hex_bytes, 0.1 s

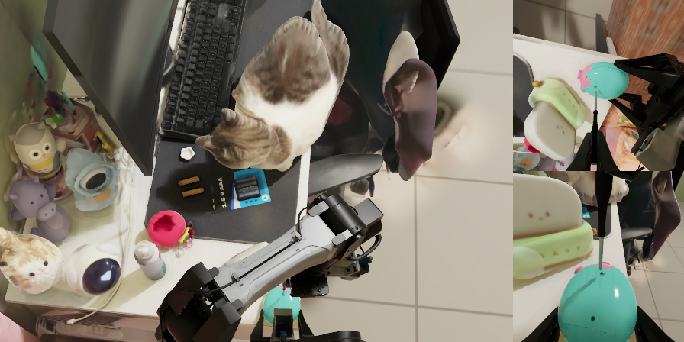R 47 1206 280, 1 30 95, 100 0 -1, 68. L 59 1099 318, -27 96 -4, 11 -1 -99, 7. Camera 1219, 0 90 44, 100 0 0

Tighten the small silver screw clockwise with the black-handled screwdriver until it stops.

80080080080080080055C7ED8067F47FF7E980FFFF
